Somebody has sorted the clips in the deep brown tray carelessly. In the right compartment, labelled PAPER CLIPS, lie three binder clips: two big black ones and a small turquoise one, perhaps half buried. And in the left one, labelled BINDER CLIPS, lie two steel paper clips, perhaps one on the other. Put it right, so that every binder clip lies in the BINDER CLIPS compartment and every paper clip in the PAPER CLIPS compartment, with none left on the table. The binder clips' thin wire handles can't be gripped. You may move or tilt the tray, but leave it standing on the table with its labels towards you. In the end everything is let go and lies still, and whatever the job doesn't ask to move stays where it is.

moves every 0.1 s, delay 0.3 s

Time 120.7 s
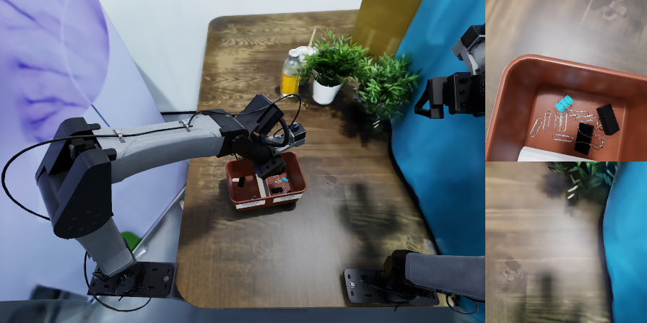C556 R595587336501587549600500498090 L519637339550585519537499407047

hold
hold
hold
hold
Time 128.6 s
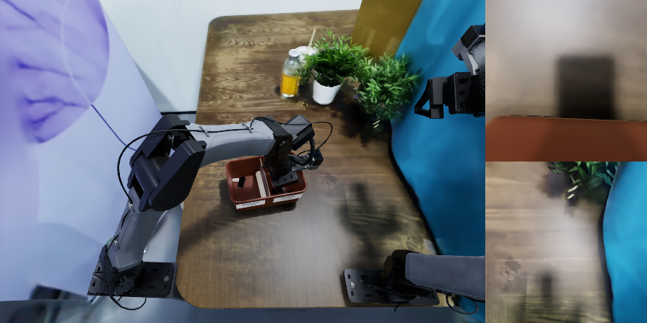C556 R595587336501587549600500498090 L526662339523597506522500403000

L503485505503499497500
L502486504503499498500
L502487504502499498500
L502487504502499498500
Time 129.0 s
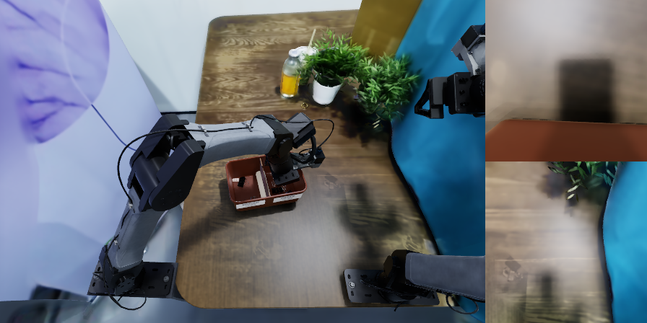C556 R595587336501587549600500498090 L527660340524597506522501403000

L501490503
L499495502
L498500501
L501495503501500500500
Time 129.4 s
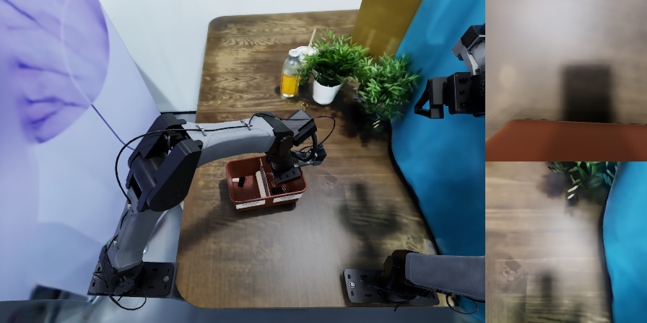C556 R595587336501587549600500498090 L528658341526596508522502403000

L504489505502500498500
L508473508504500496505
L508461508504500495505
L492451503503499494515
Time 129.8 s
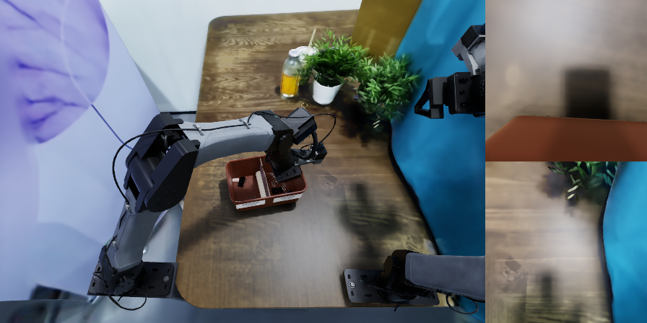C556 R595587336501587549600500498090 L528656341527596508523502403000

L477448497501499494515
L472466493499500492528
L474490495498501492521
L480512494496503494509
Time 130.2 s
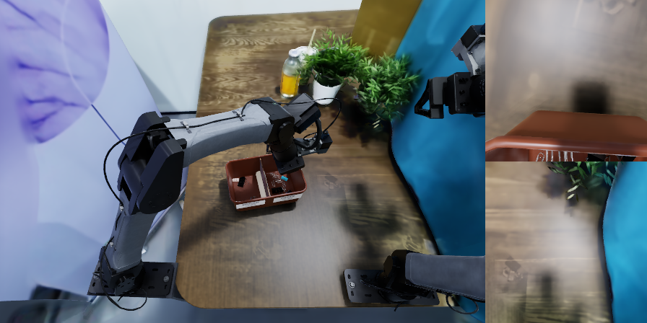C556 R595587336501587549600500498090 L529643342531594512523505403011

L484520492495504497500
L487516492495504497500
L490508495498504491517
L490505497499505486517
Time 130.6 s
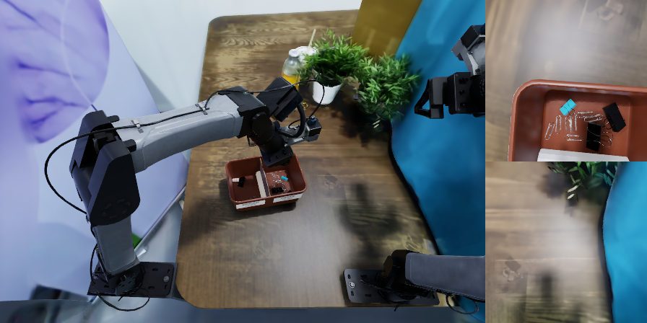C556 R595587336501587549600500498090 L522633341541590515525505403035

L490506495498505490508
L492512492496505493508
L496516491496506494508
L496517492496505497500
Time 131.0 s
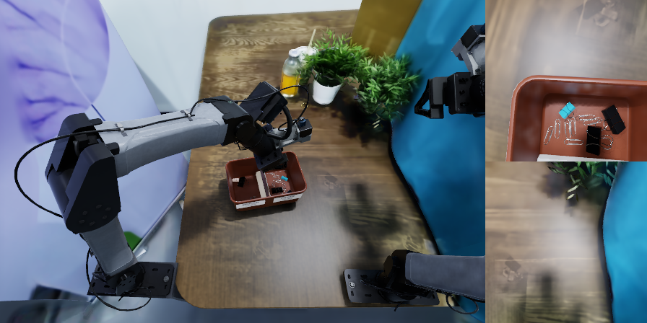C556 R595587336501587549600500498090 L520633341551584516524504403052

L495515494496504499500
L496511496497503500500
L496511497498503500500
L495511497
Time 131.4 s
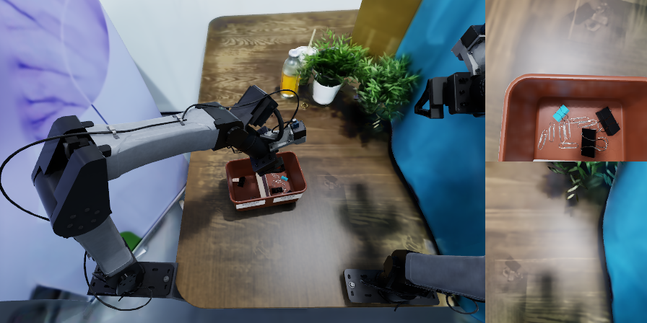C556 R595587336501587549600500498090 L520633340557581514521502402059

L495512497
L496510498
L498506499
L500503499
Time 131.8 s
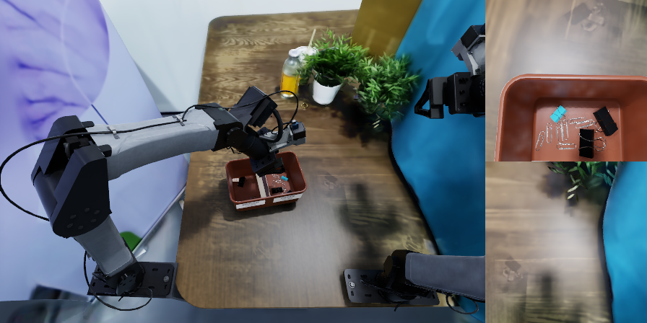C556 R595587336501587549600500498090 L520634339557581513520501402059

L500503500
L500502500
L500502500
L500502500
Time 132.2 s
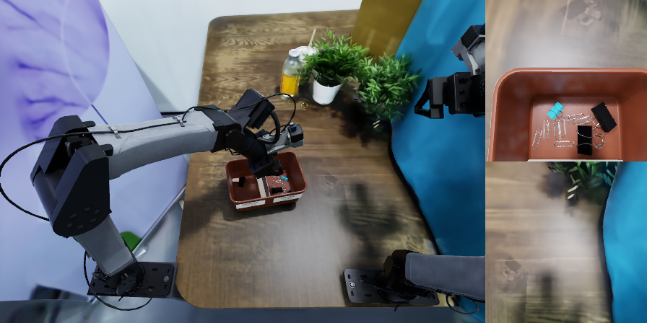C556 R595587336501587549600500498090 L519636339558581511518500402059

L500503500
L500502500
L499502500
L500502500
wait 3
L503503501501498502495
L507505502502497504495
L510507505505494507494
L514508509507492509494
L517506512510490510494
L517504516511487512494
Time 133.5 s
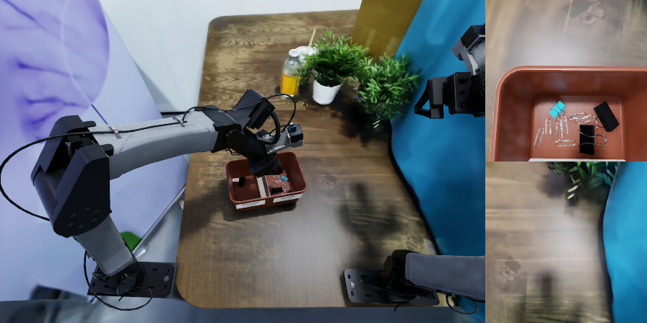C556 R595587336501587549600500498090 L519637339556582512520501402054

L514507518512485513494
L513508520513484514494
L508519519513484515494
L505527519513484516494
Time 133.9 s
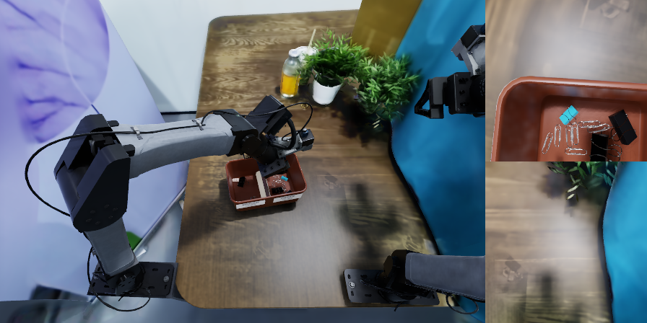C556 R595587336501587549600500498090 L523640341545586522526511404045

L500533514510487512494
L498531511507491507494
L498524508506494503494
L496524503503496504494
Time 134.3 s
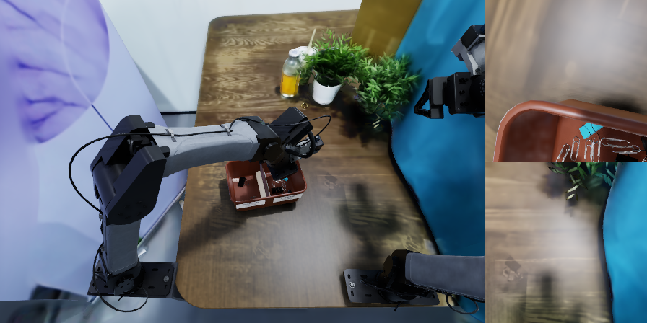C556 R595587336501587549600500498090 L525649345528590534535524409036

L496526500502497504494
L498524500502497503494
L498521500501498503494
L498518499501498503494
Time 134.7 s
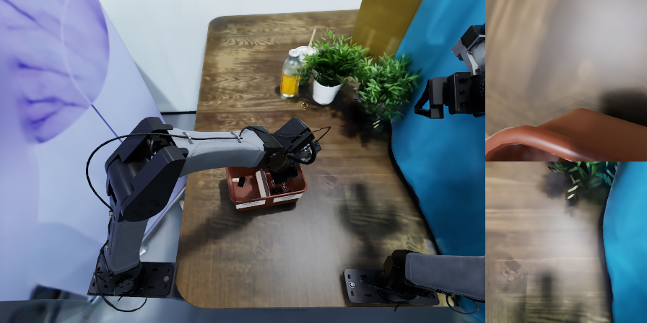C556 R595587336501587549600500498090 L524655348524588540539529413027

L499516499501498502494
L500515500502498502494
L501515500502498502494
L500512500501499502495
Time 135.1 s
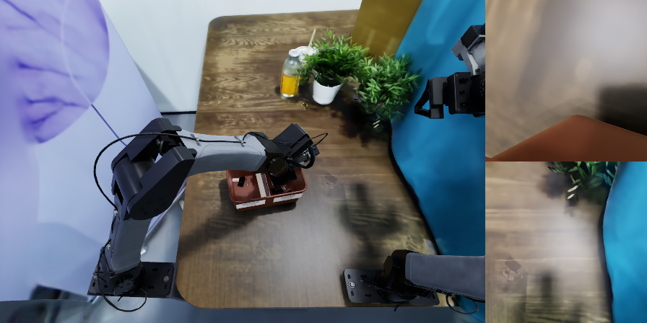C556 R595587336501587549600500498090 L524660349524588541540530413019

L500509499501499502495
L500506499501499502495
L500505499501499501495
L500506499
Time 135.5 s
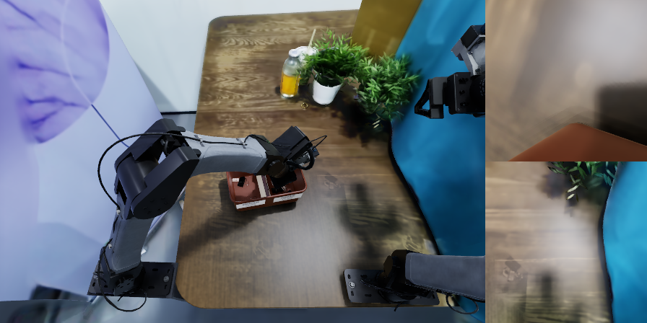C556 R595587336501587549600500498090 L525661349524588542540530413010

L500506498
L500505498
L500505498
L500505499
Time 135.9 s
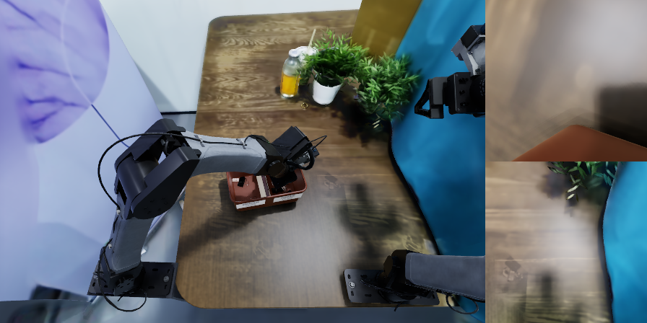C556 R595587336501587549600500498090 L525662349524588542540530414000

L500505499
L500503498
hold
hold
hold
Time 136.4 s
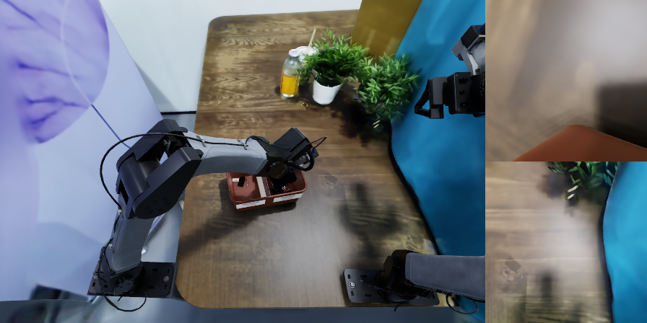C556 R595587336501587549600500498090 L525663349523588542541531414000

L501500497498501501500
L501500493495503501500
L502500491493504501500
L505498490491506500500
L506498488490507499500
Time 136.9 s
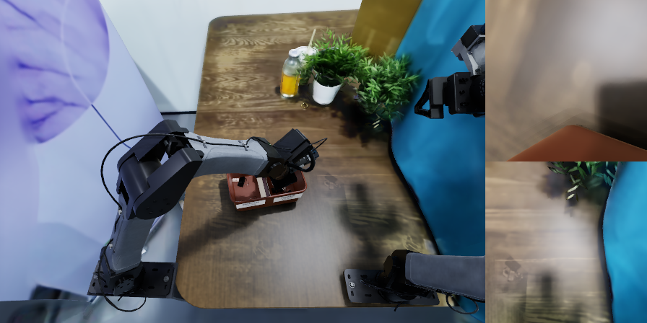C556 R595587336501587549600500498090 L524663349522588542540531414000

L507498491492506498500
L507498491491506498500
L506498490490507499500
L507498492492506499500
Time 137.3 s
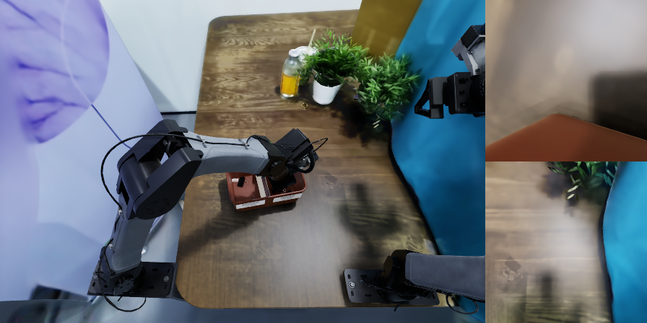C556 R595587336501587549600500498090 L524663346521590537538527412000

L507498495494505498500
L506498498496504498500
L506498498496504498500
L505498499496503498500
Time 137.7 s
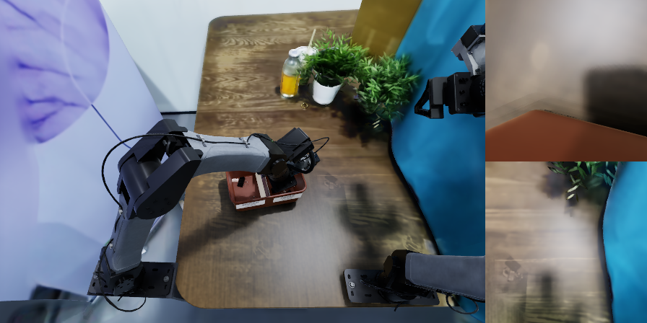C556 R595587336501587549600500498090 L524664344522593531535522409000

L505498499496503498500
L504498500497502498500
L502498502
L500498503
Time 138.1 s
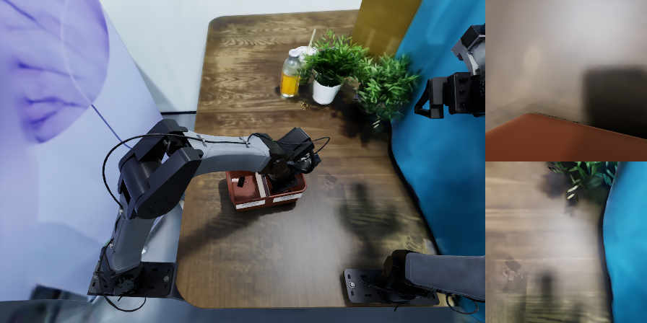C556 R595587336501587549600500498090 L525664343523593529533520408000

L499498503
L499498503
L499498503
L499498503
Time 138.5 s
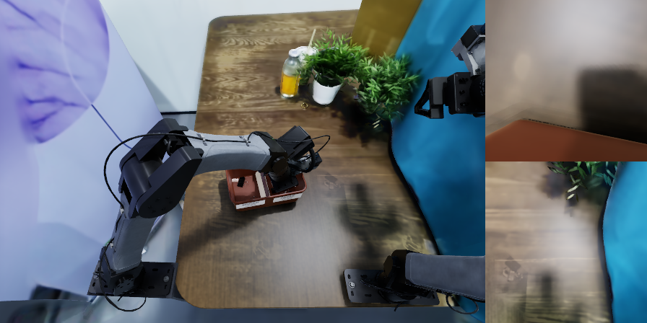C556 R595587336501587549600500498090 L526664342525593525532517407000

L500498503
L500498502
L500499502
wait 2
L502493502502500499500
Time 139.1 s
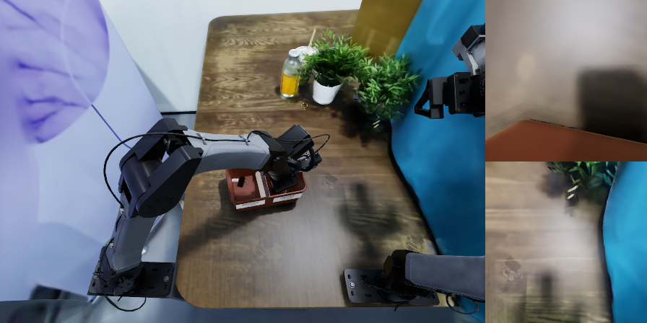C556 R595587336501587549600500498090 L526663343525593525532517407000

L505486504503500498500
L508471506503500496500
L511456507504500495500
L507440506504500494506
L502427505504500493506
L493432500502501492513
L488444498501501490512
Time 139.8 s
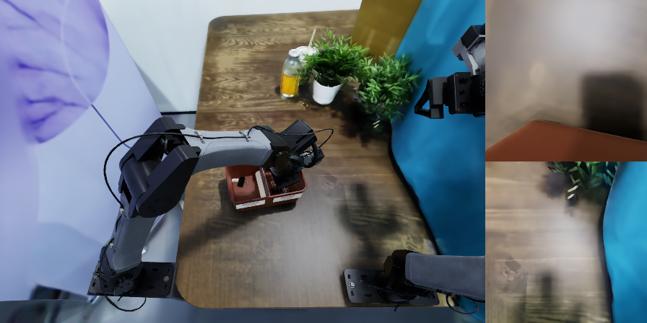C556 R595587336501587549600500498090 L527659344525593526532517407000

L484461493498502492505
L482477488496503494500
L483490484494505492513
L486494483494507490513
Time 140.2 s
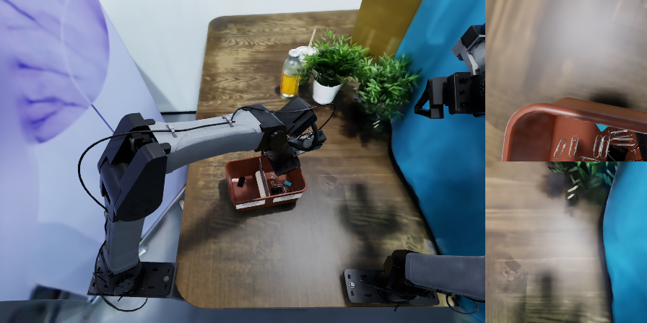C556 R595587336501587549600500498090 L525642345529592528534517408013

L490492484495507488507
L494490486496507489500
L496488485496507487511
L495488486496508485510
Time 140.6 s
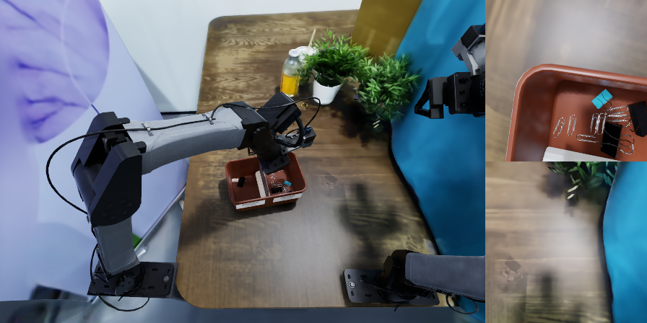C556 R595587336501587549600500498090 L520640343535591523533511406025

L495489486496507488505
L499488486497507489506
L504488485498508489506
L502489486498506492500
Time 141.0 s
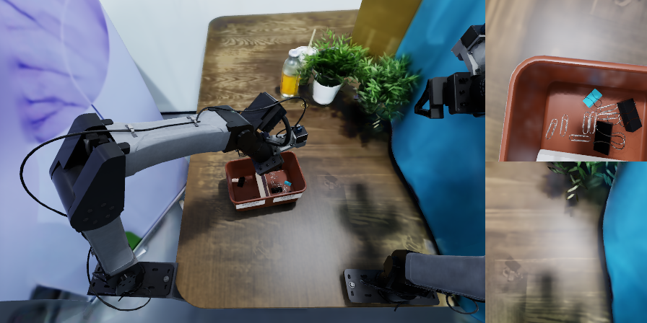C556 R595587336501587549600500498090 L518640342546587519530505405036

L500490488498504494500
L499490490499503495500
L499491492499503496500
L499491492500502496500
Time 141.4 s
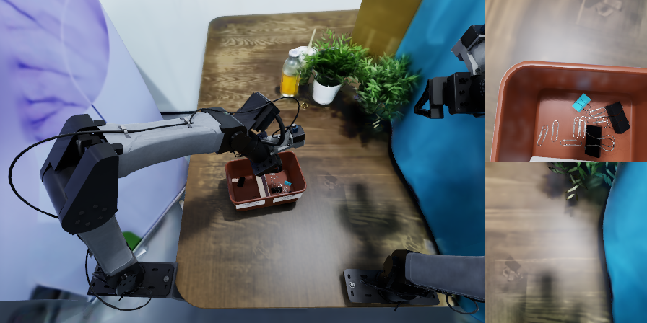C556 R595587336501587549600500498090 L519639340552584515526502403041

L499491493500502496500
L499492494500502497500
L500495496
L499499498
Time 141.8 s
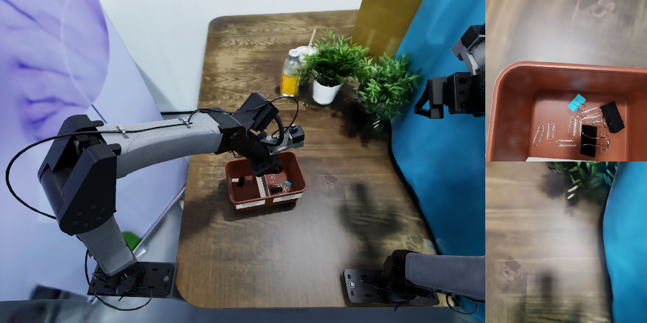C556 R595587336501587549600500498090 L519638339554583514525500403041

L499501499
hold
hold
hold
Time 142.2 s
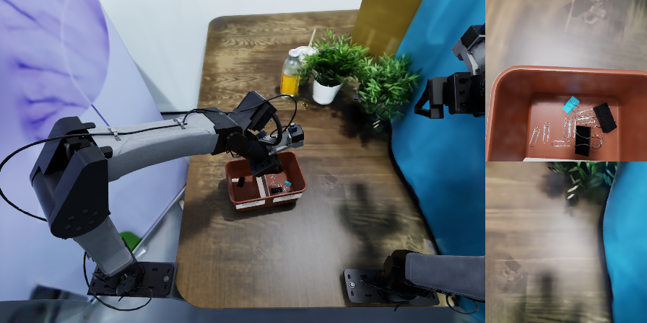C556 R595587336501587549600500498090 L519636338556582513523500403041

L509504501500501503495
L519508502499503505495
L527516503498505510494
L533526503498506515500
L527538500498506516500
L522542500499505514500
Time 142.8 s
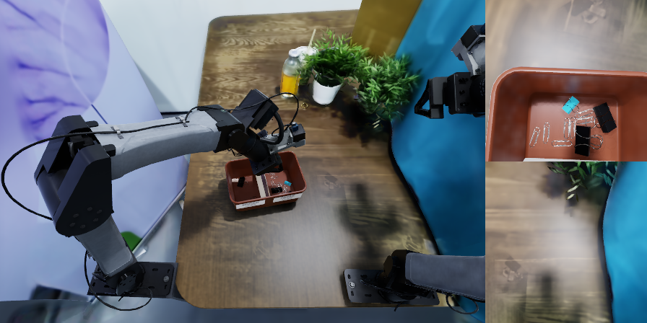C556 R595587336501587549600500498090 L520636339554583511522499403036

L514541500499504513500
L510530500501503509500
L507525500502502506500
L505523500502501504500
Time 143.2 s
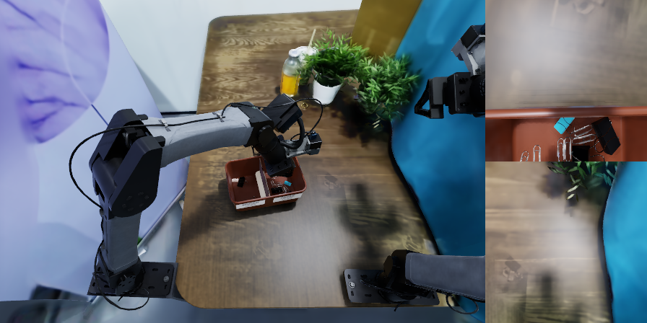C556 R595587336501587549600500498090 L527646339542591504517496402034

L504526499501501503500
L500530497500501505500
L497532494499501506500
L497531495499501506500
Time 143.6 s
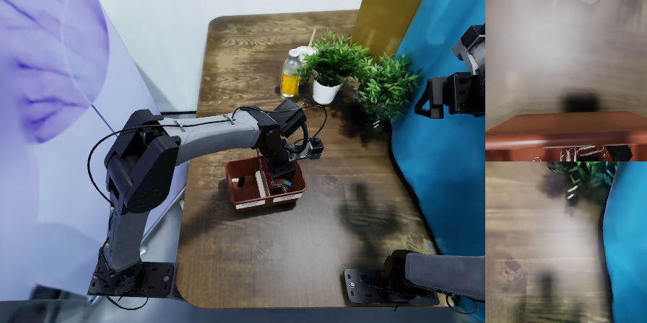C556 R595587336501587549600500498090 L528651340540592504516497401034

L499529496499501505500
L501528497500500504500
L501527497500500504500
L499524497499500505500
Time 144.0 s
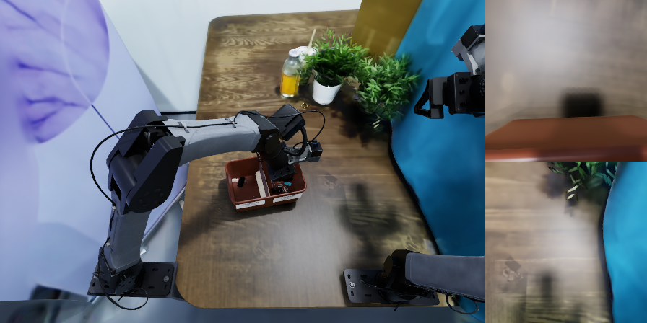C556 R595587336501587549600500498090 L528654340540592504516497401034

L499521497499500505500
L500519497500500505500
L500517497500500504500
L500517497500500504500
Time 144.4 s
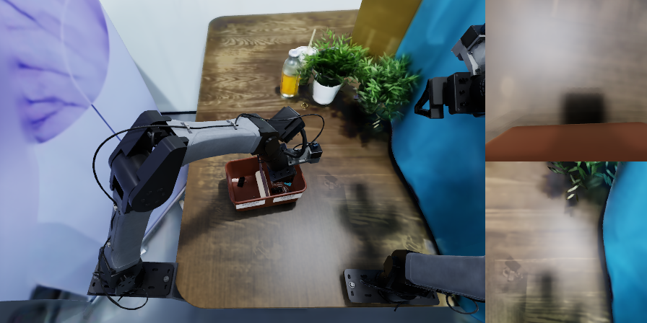C556 R595587336501587549600500498090 L528656340540591505516498401034

L500517497500500504500
L500518496499500505500
L500518496499500505500
L500515496499500504500
L501508497
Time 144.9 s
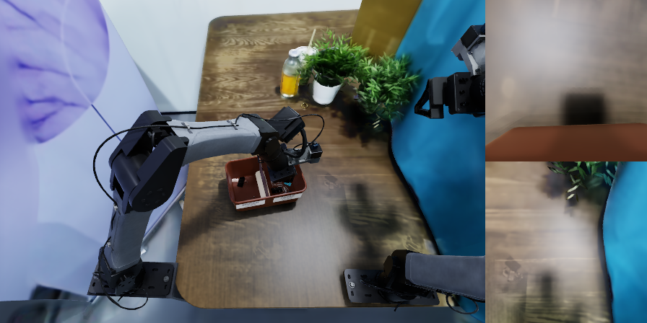C556 R595587336501587549600500498090 L528656341540591505516498401034

L502501499
hold
hold
L502503500
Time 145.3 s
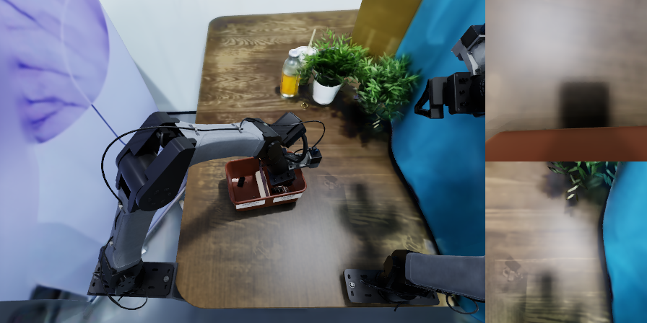C556 R595587336501587549600500498090 L528660340537593504515498401034

L502505501
L502504501
L502505501
L502505501
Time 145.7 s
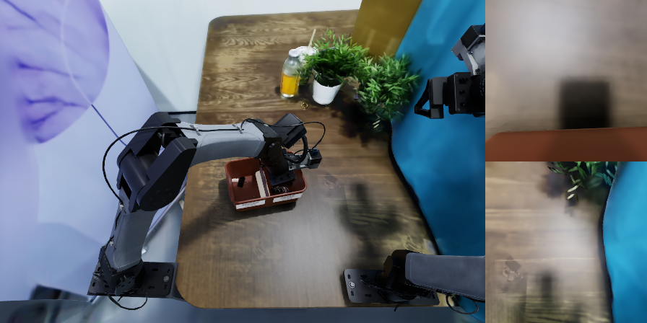C556 R595587336501587549600500498090 L528661339536593504516498401034

L501507500
L500509499
L498508498
L497507498
